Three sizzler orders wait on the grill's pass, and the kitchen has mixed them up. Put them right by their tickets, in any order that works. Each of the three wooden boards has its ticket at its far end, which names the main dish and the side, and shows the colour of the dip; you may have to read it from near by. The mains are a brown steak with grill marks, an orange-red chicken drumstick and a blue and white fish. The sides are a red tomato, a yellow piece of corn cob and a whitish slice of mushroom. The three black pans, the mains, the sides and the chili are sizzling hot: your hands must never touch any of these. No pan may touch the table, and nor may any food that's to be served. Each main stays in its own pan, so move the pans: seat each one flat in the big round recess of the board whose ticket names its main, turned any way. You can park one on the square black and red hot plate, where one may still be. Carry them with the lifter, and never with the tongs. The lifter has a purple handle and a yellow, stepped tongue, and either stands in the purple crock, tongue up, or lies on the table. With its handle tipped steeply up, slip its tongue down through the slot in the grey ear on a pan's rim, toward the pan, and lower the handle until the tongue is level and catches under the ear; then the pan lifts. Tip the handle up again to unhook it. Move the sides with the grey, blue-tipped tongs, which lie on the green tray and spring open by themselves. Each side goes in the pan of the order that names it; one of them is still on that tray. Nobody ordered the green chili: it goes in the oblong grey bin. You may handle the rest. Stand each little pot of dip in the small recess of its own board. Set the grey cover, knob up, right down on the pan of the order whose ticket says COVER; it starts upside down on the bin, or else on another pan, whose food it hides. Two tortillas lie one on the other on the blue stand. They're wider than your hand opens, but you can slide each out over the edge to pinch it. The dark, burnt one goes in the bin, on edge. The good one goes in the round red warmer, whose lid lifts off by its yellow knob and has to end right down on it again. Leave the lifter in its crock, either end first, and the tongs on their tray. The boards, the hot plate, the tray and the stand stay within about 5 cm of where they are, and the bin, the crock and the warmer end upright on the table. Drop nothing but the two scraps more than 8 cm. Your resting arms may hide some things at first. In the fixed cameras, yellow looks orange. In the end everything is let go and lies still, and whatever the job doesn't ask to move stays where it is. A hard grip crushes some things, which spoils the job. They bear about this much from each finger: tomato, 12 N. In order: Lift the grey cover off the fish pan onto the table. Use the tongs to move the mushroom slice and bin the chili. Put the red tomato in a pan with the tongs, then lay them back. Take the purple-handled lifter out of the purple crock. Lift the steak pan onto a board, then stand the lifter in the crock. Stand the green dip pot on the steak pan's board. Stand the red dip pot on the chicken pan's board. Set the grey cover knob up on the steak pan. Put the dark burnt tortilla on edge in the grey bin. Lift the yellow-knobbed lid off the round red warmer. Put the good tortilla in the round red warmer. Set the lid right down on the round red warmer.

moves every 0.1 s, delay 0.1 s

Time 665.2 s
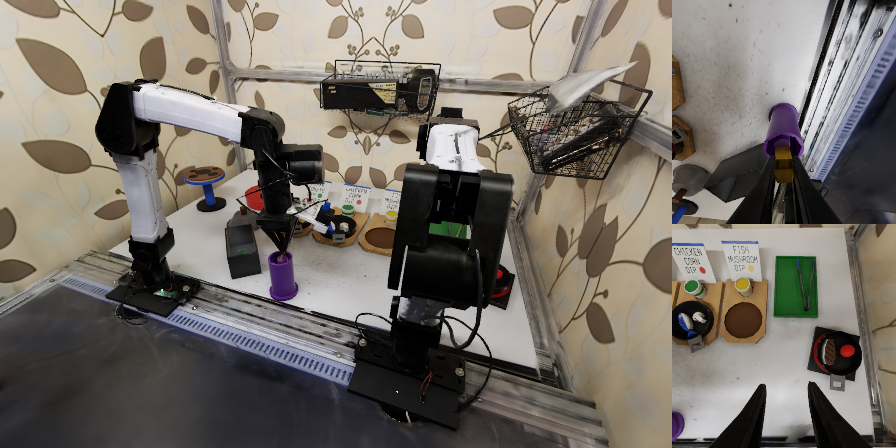C532 R557586404520582554594500465042 L473600391505600500485500401018

R484491503512486499500 L485431501499500488490
R475496506514479500511 L487436505498501485490
R469497509517473500511 L488443510498503483490
R463494512521468500505 L494452520498508476490
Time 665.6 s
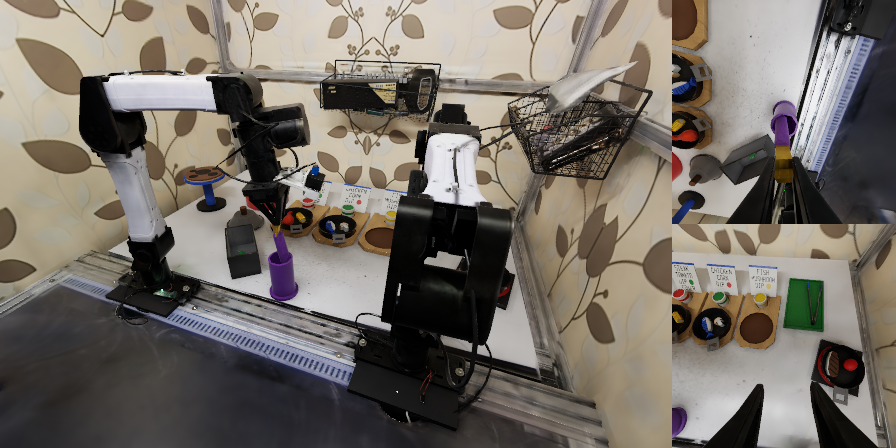C532 R552582404514573567598502478049 L471584392517599499484502401018

R460489514524464499500 L500455529498513468490
R456485516526461499500 L507460534497518461490
R454483516528459499500 L514462533498522457490
R454486517527459500500 L522461530499525453490
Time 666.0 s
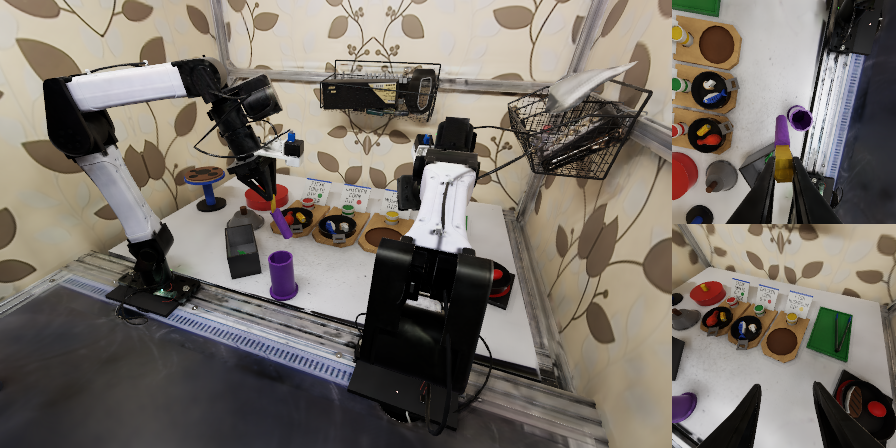C532 R542579406491555583600503509052 L467576404539592496480505402018

R453488516527459501500 L528458528500528451490
R452484514528458500500 L531459528500530449490
R452482511529458500500 L533460529499531448490
R453478508531459500500 L529459525501531448490
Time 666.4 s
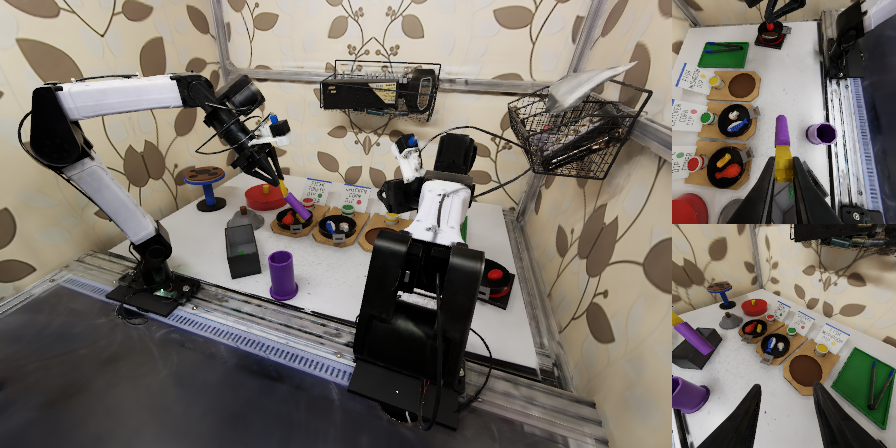C532 R531576411459534585590498544052 L470574419567573485469509405018

R453477505532459500500 L526457522502530449490
R452476503533459499500 L520455515503527453490
R453477501533460499500 L515453511504524457490
R454480502528468499500 L510456503504520465490
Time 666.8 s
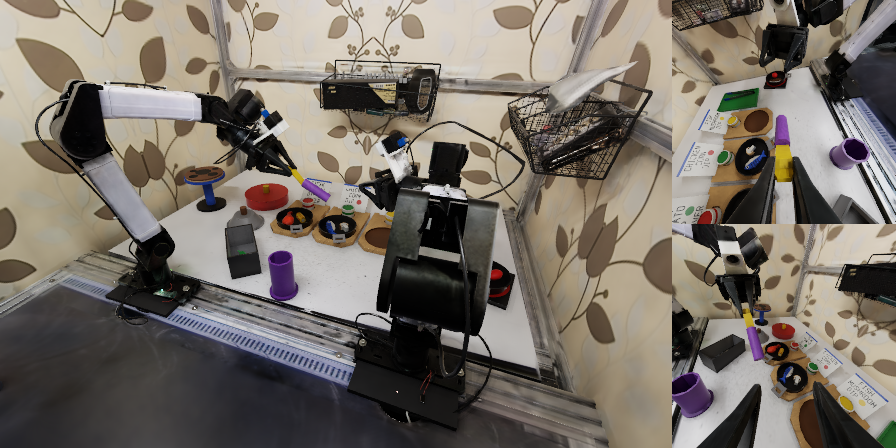C532 R519572416430511570568482571052 L476572430584544469458519411018

R456482503522475499500 L505461499504516472490
R464485502516485499500 L502467495504512479490
R473489504509492500500 L500472494503509484490
R486492505505497501500 L499477494502507488490
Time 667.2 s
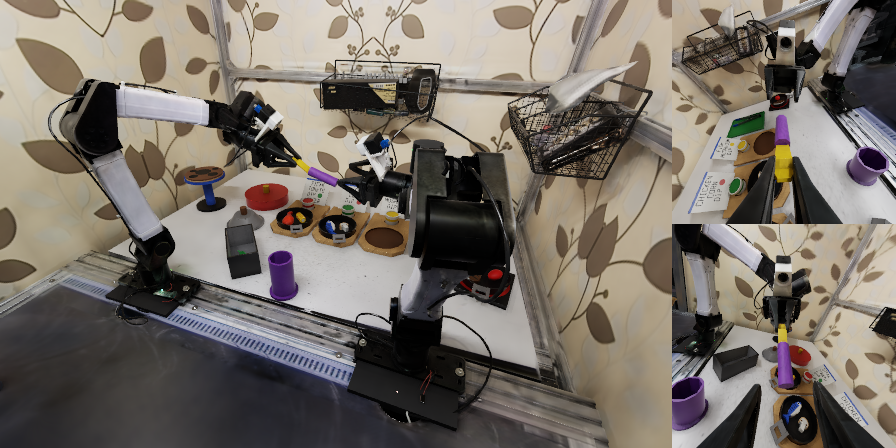C532 R506569418414500551548467581052 L479567432588528462454530416018

R494495505 L498479495501506490490
R499499504 L498480495501506492490
R499500503 L497481495501505492490
R499502503497501501500 L498483496501504493490
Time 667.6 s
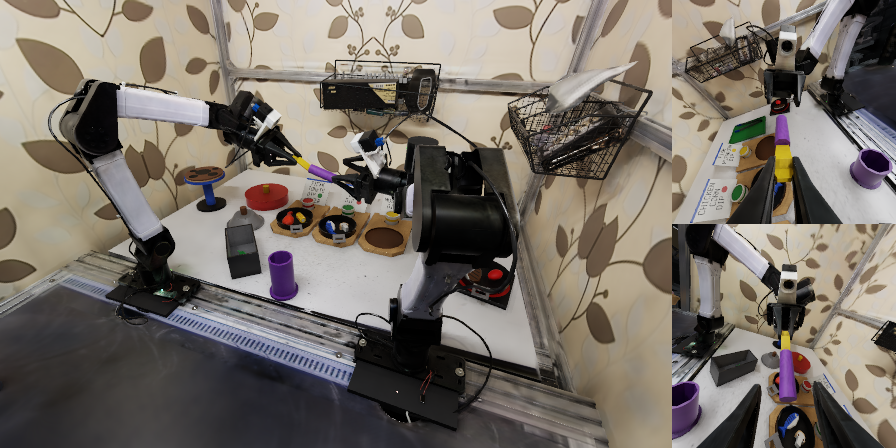C532 R503567418413498549546463581052 L479565432588524460453532418018

R499503503497501501500 L499485497501503494490
R499503502497500501500 L499488497501502496490
R500502502 L499491498
L499493499
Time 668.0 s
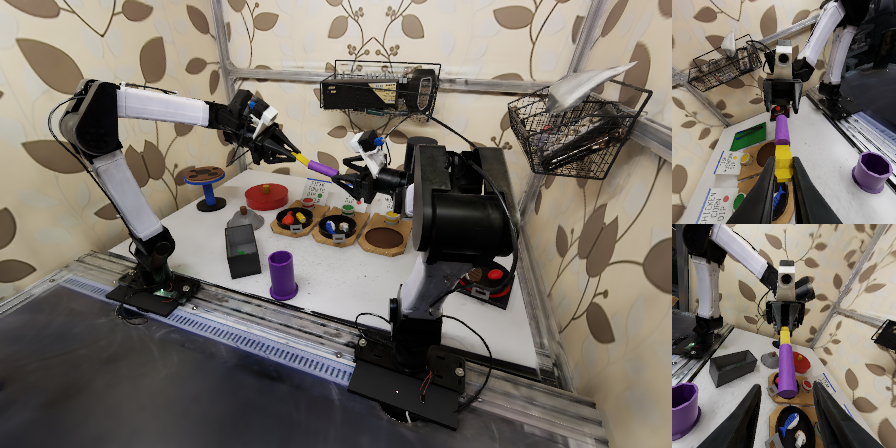C532 R503567419413498549547464581052 L479563431588520457452535419018

L499495500
L499497500
hold
hold
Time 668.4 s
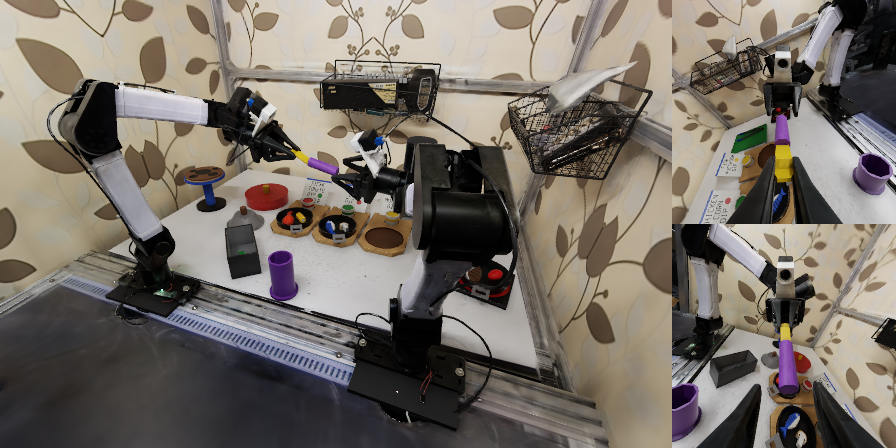C532 R503567419413498549547465581052 L478561431588519457452536420018

hold
hold
hold
R498501500
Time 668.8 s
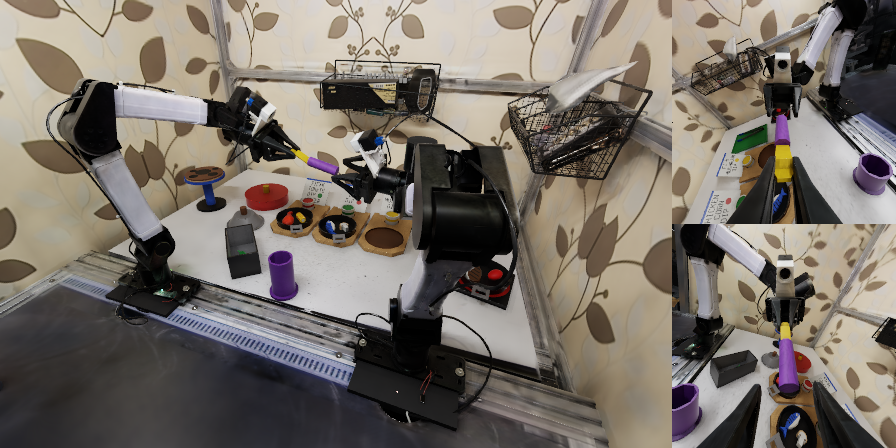C532 R503567419413498549547465581052 L478561431588519457453536420018

R497501501
R492500504
R489499507
R484499511501500499500
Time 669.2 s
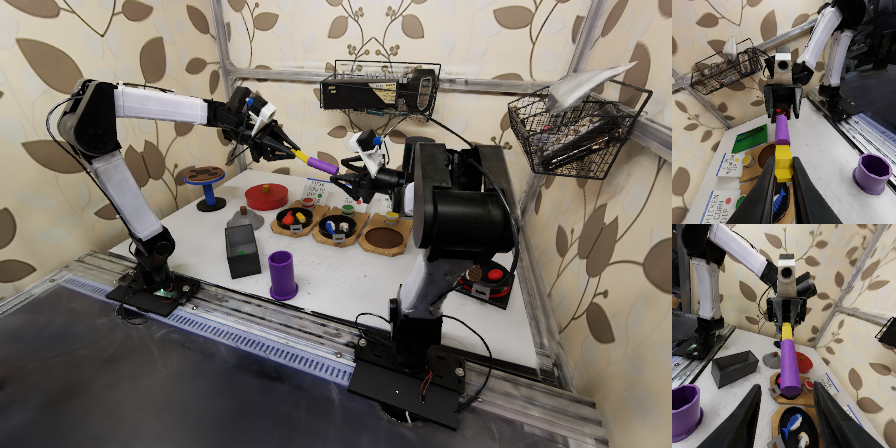C532 R502567419412498548546466582052 L478561431588519457452536420018

R482499514
R480499516
R480499516501502498500
R484499515502502498500
